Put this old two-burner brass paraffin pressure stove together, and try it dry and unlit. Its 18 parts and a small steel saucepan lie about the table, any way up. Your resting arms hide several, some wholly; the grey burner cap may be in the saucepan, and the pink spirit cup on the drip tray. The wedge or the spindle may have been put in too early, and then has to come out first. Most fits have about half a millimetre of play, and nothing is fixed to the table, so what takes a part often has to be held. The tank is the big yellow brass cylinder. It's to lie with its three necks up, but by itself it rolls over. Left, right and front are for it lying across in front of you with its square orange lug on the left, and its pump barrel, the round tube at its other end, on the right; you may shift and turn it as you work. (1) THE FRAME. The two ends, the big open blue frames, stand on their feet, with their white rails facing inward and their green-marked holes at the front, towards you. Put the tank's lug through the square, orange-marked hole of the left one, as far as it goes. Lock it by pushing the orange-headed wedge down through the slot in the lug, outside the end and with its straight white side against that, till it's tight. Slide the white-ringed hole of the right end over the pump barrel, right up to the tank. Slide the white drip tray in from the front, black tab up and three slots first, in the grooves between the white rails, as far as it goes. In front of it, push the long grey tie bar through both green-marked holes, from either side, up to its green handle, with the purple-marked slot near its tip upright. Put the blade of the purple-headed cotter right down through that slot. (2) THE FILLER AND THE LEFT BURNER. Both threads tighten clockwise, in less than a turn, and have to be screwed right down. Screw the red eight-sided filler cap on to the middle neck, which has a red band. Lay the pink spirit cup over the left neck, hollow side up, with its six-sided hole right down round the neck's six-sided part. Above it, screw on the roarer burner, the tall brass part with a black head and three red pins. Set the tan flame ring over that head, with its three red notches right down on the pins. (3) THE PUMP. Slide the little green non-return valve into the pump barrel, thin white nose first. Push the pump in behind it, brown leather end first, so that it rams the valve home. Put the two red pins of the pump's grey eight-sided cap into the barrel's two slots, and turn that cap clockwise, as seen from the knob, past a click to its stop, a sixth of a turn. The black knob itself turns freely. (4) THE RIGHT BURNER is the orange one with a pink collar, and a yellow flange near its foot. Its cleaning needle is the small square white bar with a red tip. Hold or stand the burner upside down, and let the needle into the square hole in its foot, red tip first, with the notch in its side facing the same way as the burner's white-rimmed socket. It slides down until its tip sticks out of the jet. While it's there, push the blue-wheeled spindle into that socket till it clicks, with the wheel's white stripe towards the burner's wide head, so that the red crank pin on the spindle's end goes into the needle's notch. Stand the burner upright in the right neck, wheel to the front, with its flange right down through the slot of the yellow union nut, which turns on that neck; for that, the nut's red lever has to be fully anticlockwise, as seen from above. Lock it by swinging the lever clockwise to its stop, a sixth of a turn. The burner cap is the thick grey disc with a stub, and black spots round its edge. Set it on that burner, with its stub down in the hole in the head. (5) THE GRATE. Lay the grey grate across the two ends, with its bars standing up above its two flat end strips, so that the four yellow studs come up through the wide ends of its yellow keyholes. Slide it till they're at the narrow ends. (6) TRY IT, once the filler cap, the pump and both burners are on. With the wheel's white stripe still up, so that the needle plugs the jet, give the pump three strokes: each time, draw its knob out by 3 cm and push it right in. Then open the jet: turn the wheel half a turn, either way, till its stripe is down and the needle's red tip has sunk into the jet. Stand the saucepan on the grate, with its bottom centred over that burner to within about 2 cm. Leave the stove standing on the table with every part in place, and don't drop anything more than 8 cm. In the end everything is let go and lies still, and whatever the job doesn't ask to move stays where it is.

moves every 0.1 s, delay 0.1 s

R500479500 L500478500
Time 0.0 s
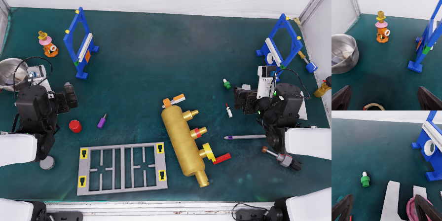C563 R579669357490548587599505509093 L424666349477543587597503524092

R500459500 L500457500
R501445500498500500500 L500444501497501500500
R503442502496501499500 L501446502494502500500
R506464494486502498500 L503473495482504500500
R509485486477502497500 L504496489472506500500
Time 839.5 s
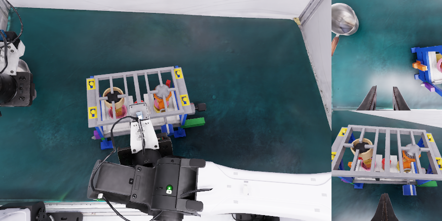C563 R497633303485557581598499519000 L429630323500592540600500502021

R503499501
R502499500
R502498501
R502498501
R501498500
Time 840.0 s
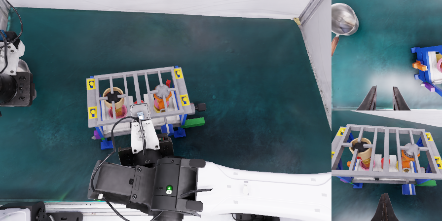C563 R498633303486558581598499518000 L429630323500592540600500502021

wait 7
R498502508
R497505517
R496507521
R495510522500499501500
R494511516500498500500
R494511511
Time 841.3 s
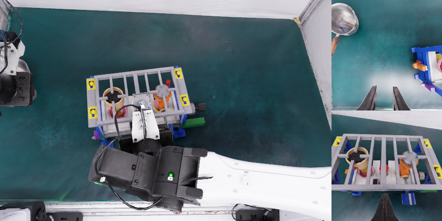C563 R497632309487555582599501516000 L429630323500592540600500502021

R494509509500497499500
R495510508
R495510508
R496511508
R496511509499498498500
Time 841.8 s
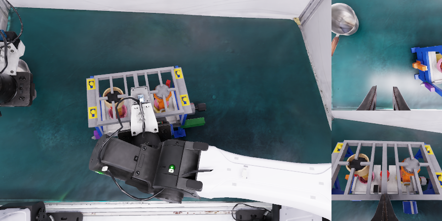C563 R496631312486553583599501516000 L429630323500592540600500502021

R495510509
R494511509499498499500
R494511509500498499500
R494512506
R495513504499498498500
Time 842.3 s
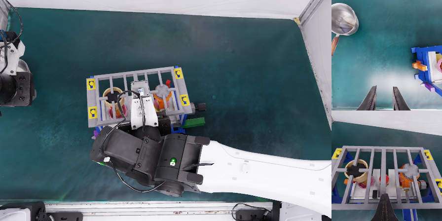C563 R496630315485552584599502516000 L429630323500592540600500502021

R497517498497498497500
R499520493495498497500
R500521489494498496500
R501522486493498496500
R501519483494498496500
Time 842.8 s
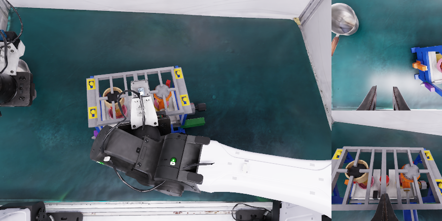C563 R496630315485552584599502516000 L429630323500592540600500502021

R501515483495498497500
R501512485495499497500
R502509488496499498500
R501506489497499499500
R500503490
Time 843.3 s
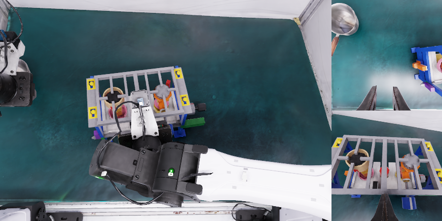C563 R497633310486555582599500517000 L429630323500592540600500502021

R500501490
R500500493
R500500495
R500500497
hold
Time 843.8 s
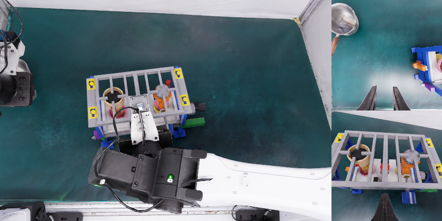C563 R497633307486556581598499518000 L429630323500592540600500502021

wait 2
R499505503
R499510507
R499511509
R499513510
R499511510
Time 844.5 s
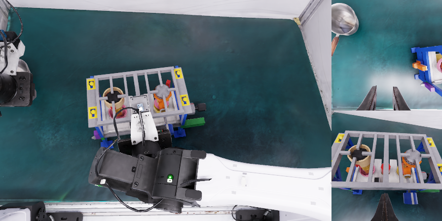C563 R497634308485556582598500518000 L429630323500592540600500502021

R498510509
R498510508
R498511507497499498500
R498512507497499498500
R498512508498499498500
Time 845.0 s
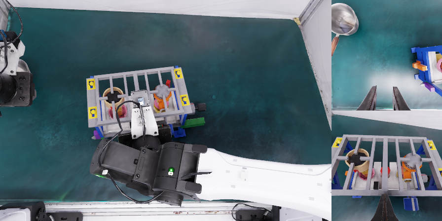C563 R497634311485556582599501517000 L429630323500592540600500502021

R497512508498498498500
R496512508498498498500
R496512507498498498500
R497513505498499498500
R498513501
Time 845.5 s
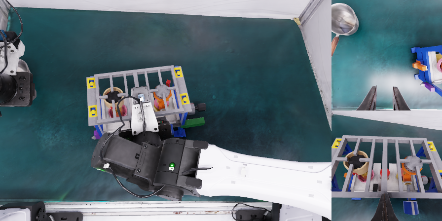C563 R497633312485556582598501517000 L429630323500592540600500502021

R498512497
R499511493
R501509491
R501509492498499498500
R503503489
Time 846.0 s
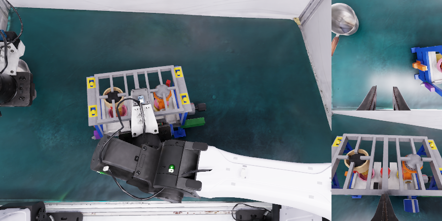C563 R496634311485556581598501518000 L429630323500592540600500502021

R504496486
R504496488
R503495493
R505497500
R504499502
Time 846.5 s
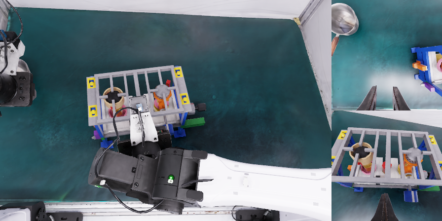C563 R497633307484558580598500519000 L429630323500592540600500502021

R503498502
R502498502
R502498502
R501499502
R501499501
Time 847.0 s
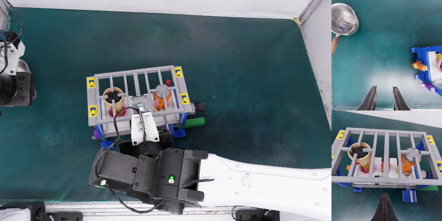C563 R497633307485558580598500519000 L429630323500592540600500502021

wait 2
R500505507
R499510512
R498512514500501500500
R498514513
R496513508
R495514507499498497500
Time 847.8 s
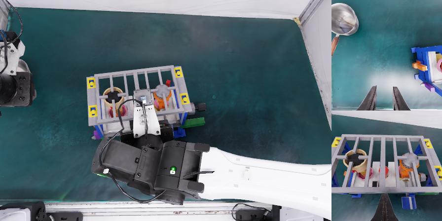C563 R498633311486556582599502516000 L429630323500592540600500502021

R495514506499497497500
R495515506499497497500
R494517506498497497500
R494517505498498497500
R494517505497498497500
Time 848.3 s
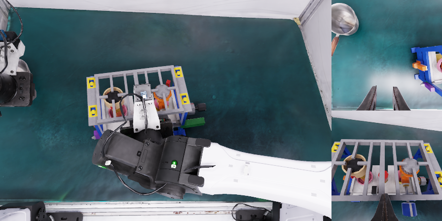C563 R497632314486555583599502515000 L429630323500592540600500502021

R494518505497497497500
R493518504497497497500
R493518502497497497500
R494518495497497497500
R495519491497497496500
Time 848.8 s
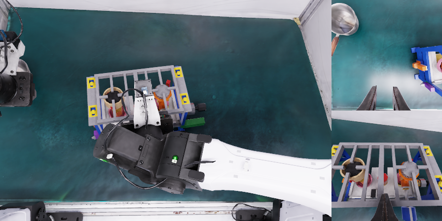C563 R497632316486554583599502515000 L429630323500592540600500502021

R496518486497497496500
R498517483497498496500
R500511478497498496500
R503504476497499496500
R504502483498500497500
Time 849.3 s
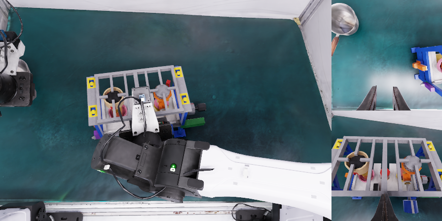C563 R497633311485556582598502517000 L429630323500592540600500502021

R503500490
R503501497
R501502498
R500501498
R499501498
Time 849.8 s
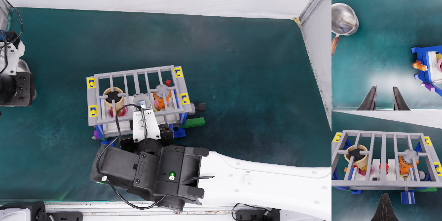C563 R498633308486557581599500517000 L429630323500592540600500502021

R499501498
R498500498
hold
hold
hold
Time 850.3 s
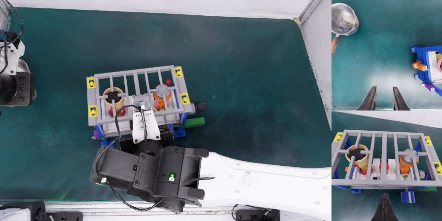C563 R498633308486557581599500517000 L429630323500592540600500502021

R500502500
hold
R497507505
R493512510
R493513512500499499500
R494515511
R498514510
R500515508
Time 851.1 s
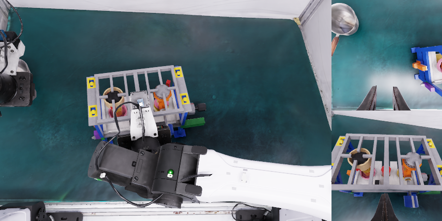C563 R496632310485556582599502517000 L429630323500592540600500502021

R501515507499499498500
R502514507498499498500
R502513507498498498500
R502511507
R500510505
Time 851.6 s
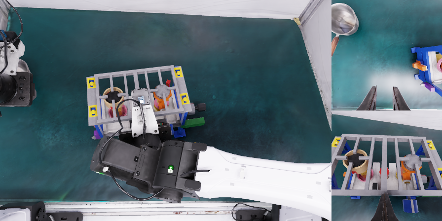C563 R497634312486555582599500517000 L429630323500592540600500502021

R498509504
R497509503
R496509503
R497509504
R498509505
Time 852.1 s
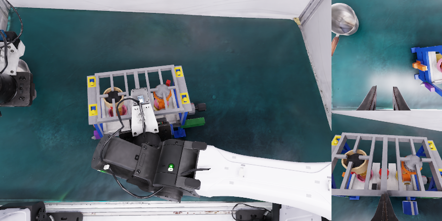C563 R497634312486555582598499517000 L429630323500592540600500502021

R499509506
R500509507
R501510505
R500510503
R501510499
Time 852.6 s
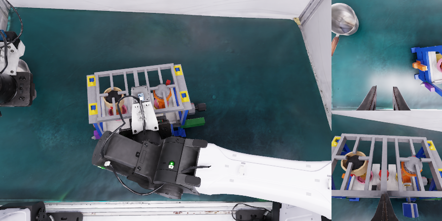C563 R497634313486555582598500517000 L429630323500592540600500502021

R502510496
R502509491
R503507488
R503507490
R503500486
R503494484
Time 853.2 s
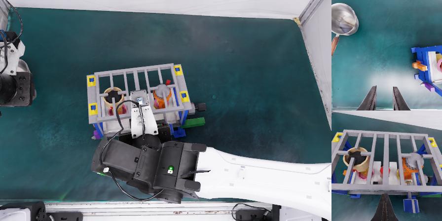C563 R497635311485556581598500518000 L429630323500592540600500502021

R503493486
R502492493
R504497499
R504498501
R503497501
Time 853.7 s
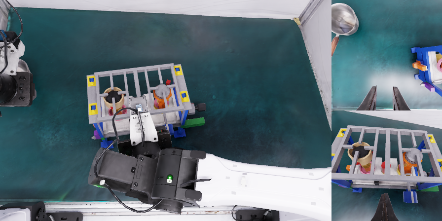C563 R497634307485557581598499519000 L429630323500592540600500502021

R502497501
R502497501
R501497501
R501498501
hold
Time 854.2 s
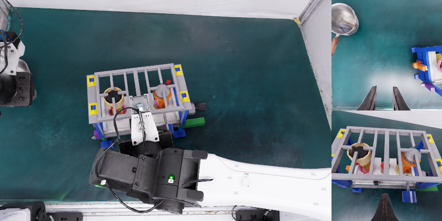C563 R497633307485557581598499518000 L429630323500592540600500502021

hold
hold
R501488508497497496527 L503499500499506499513
R502475516494494492527 L507499501498512498513
R502468520492491490519 L510499502498515498507
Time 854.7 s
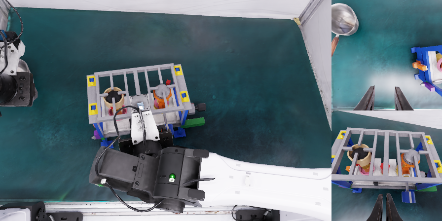C563 R497631308485557581598499519016 L430631323500592540600500500030

R506472519490486485512 L513498503498519497500
R511482515488482480512 L513497503499522496500
R509493509488482481507 L512497502499519496500
R511495509487480480500 L513497502500522495500
R513498508486477479500 L516498502501524494500
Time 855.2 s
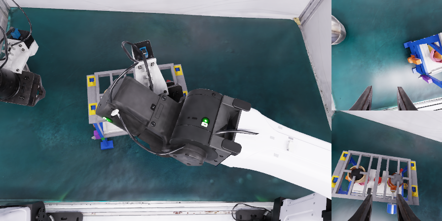C563 R501613319483564575596492528037 L433631324511593536598496479033

R515499510485474479500 L517498504502527493500
R517502511485472479500 L519498504502529492500
R515510507484469480500 L519497505504529492500
R513515504484468481500 L520497505505529491500
R511520503484466483500 L520498505506529490500
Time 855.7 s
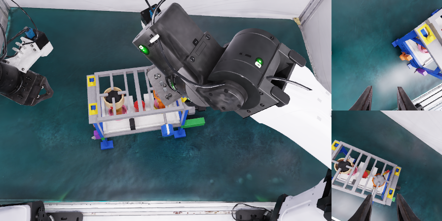C563 R511605326480575563584480550037 L438632326527591531587491452033

R509522503484466486500 L519498506507529489500
R506525504485465489500 L519499507509529489500
R504527505485465491500 L519499507510528488500
R502531506486464494500 L519501508512527487500
R501533507486464497500 L518502509513527486500
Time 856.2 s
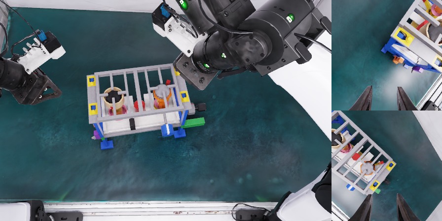C563 R521608332476586545561478576037 L443634329545586525566487426033

R501538508487463500500 L517506510514526485500
R500544509487463502500 L517511509514525484500
R499551510487464505500 L516517508514523484500
R497551512488465508500 L515520507515522484500
R492541508491471509500 L512514506513517486500
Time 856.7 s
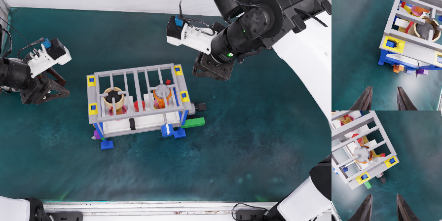C563 R528619338467591524532487594037 L447640333563575521541491409033

R492539508493474512500 L512519503513514486500
R495541507493476514500 L512525500513513486500
R497544507493477515500 L511531498512512485500
R501548508493479516500 L510534496510510486500
R500549505494480517500 L510533493509508488500
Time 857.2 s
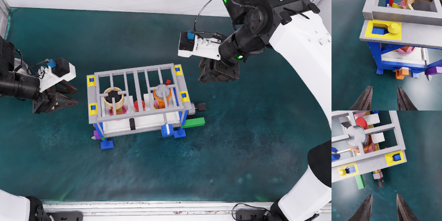C563 R533633343456590508510496599037 L450652333574565517525497403033

R500548503495480519500 L511533489508506489500
R496537501496484517500 L509522493506504490500
R497536499497486518500 L508522490504503491500
R499538495497487519500 L508523487503502492500
R502543493496488520500 L509528480500501492500
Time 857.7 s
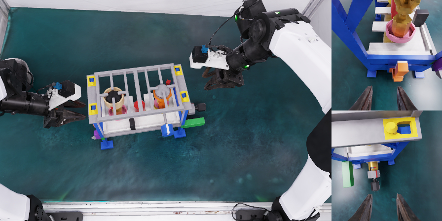C563 R538648345445584498495499600037 L453666329580559515518501402033

R501537494496490517500 L508522484500501493500
R499532493497491517500 L505510493501500494500
R496526491498492517500 L504500499502500494500
R496524489497494516500 L503496499501499494500
R496523489496495515500 L504496497500499494500
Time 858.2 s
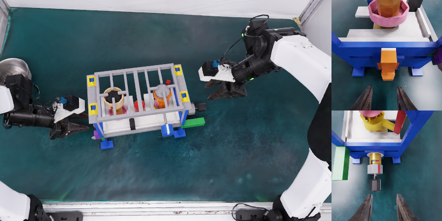C563 R542659344436577493487498599037 L454673325581558514517501401033

R496520490496496514500 L504497496499499494500
R495517490495496513500 L504496495498500494500
R494516489495497512500 L503496496498500495500
R494515489494497511500 L502497496498500496500
R495515488494498511500 L502499497498500497500
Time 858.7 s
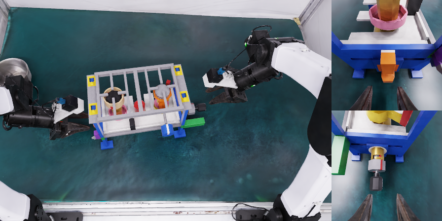C563 R544665344432572492484496599037 L454673324583554515517502401033

R496515489494498511500 L501499498
R495513488493498510500 L501501498
R494511489493499510500
R492508489493499509500
R492507489493499509500
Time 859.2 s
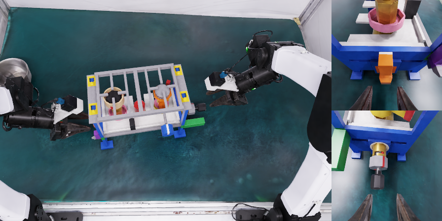C563 R544667343430571491483495598037 L455672324584553515517500401033

R493507490493499508500
R493507489493499508500
R494506490493500507500
R495501493495500506500
R496497497498500504500
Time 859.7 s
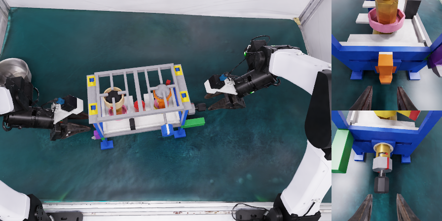C563 R543669341427567488482498598037 L455672324584553515517500401033

R498497498
R499498498
hold
hold
hold
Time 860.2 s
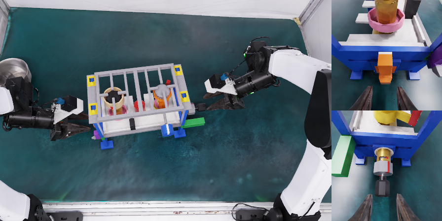C563 R542669341424564487482499598037 L455672324584553514517500401033

hold
hold
R496504499 L505503501
R492507498 L509505502
R490510498 L511506503501499501500
R489509501 L511505505
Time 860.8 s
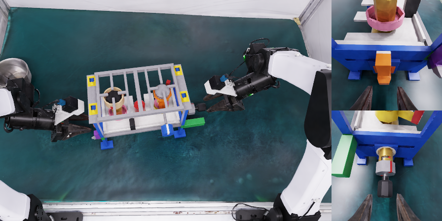C563 R542670339424564486482501598037 L456674323584553514517499402033

R491505503 L506502506
R492504505 L504500508503498501500
R492505504 L505500508503498501500
R490506503 L507500506
R491505503 L506499507
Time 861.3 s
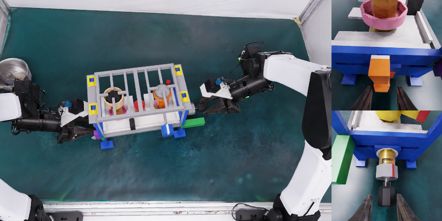C563 R540672339425564486482501598037 L459676323584553515519498402033

R492504504 L504498508503500501500
R494504505 L504498507503500501500
R495504504 L503498506
R495503503 L502498505
R496503503 L501498505
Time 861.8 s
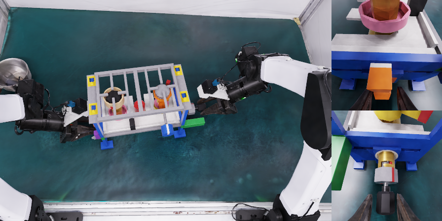C563 R538673339425564486482500598037 L460677324584553515519498402033

R496502503 L501498504
R496502503 L501498504
R497502503501500500494 L501498504502500500493
R497502502500500500494 L501498504502500500493
R499502502500500500495 L501498503
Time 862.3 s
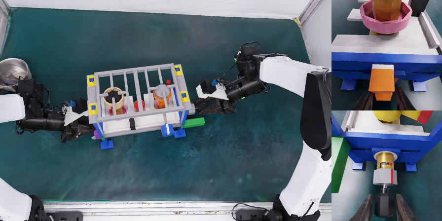C563 R537673339425564487482500598034 L460677324584553515519499402029

R499502501 L500498502
L500498501
L500498501
R500499501500500500469 L500498501501500500490
R500499500500500500469 L500498501501500500490
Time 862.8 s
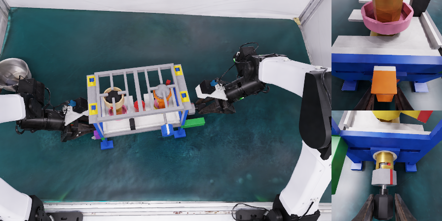C563 R537674339425564487483500598028 L460676325583553516519500402024

R500499501500500500476 L500498501501500500495
R500499501500500500476 L500498501
R500499501501500500476 L500498501
hold
L500498501501500500479
L500498501
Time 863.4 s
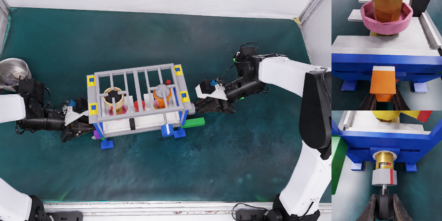C563 R537674339425564487483500599025 L460676325584553516519499402021

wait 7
R498498500500500501490 L501499501
R496498499 L502499500
R494497498500499502490 L503498500500500499490
R492496497500499503490 L504498500500501498490
R490495496499499504490 L505498500
R488494496499498504490 L506498500501502497490
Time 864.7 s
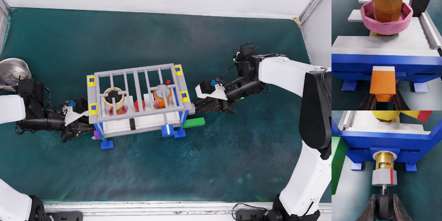C563 R537674339425564487483500598025 L460676324583553516519500402021

R486493495499498505490 L507498500501502497490
R485493494499498506490 L508498499500502496490
R486493494499498506490 L508498499500502496490
R488493495499499505490 L508498498500502496490
R489493495499499505490 L508498498500502496490
R489493495499499505490 L508498498500502496490
